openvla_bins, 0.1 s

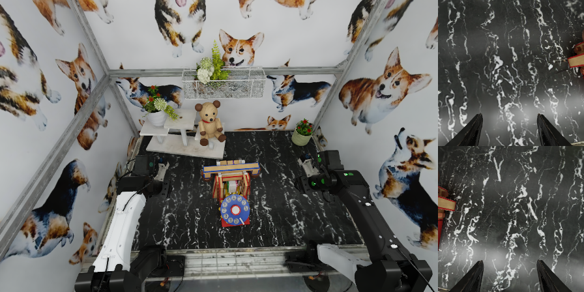R 351 158 783, -11 24 96, 97 -18 16, 60. L -228 174 772, 9 24 97, 98 13 -12, 59. Camera 884, 0 -65 -76

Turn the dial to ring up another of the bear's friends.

done
